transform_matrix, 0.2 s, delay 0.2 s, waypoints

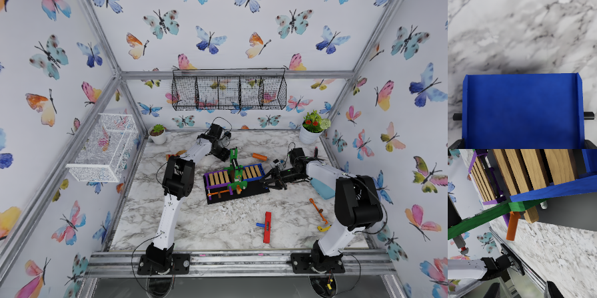R 306 -119 114, -1 86 -51, -26 -49 -83, 34. L 529 75 42, 37 -30 -88, -62 -78 1, 82. Camera -117 68 881, 63 0 -78, -1 -100 0
right matrix: 0.966 -0.259 -0.010 0.306 -0.123 -0.492 0.862 -0.119 -0.228 -0.831 -0.507 0.114; gripper: 0.034
left matrix: 0.692 -0.621 0.368 0.529 -0.545 -0.784 -0.298 0.075 0.474 0.005 -0.881 0.042; gripper: 0.082

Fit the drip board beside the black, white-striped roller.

right matrix: 0.968 -0.252 -0.006 0.305 -0.125 -0.499 0.858 -0.118 -0.220 -0.829 -0.514 0.114; gripper: 0.035
left matrix: 0.677 -0.622 0.394 0.529 -0.539 -0.783 -0.309 0.075 0.501 -0.003 -0.866 0.063; gripper: 0.042
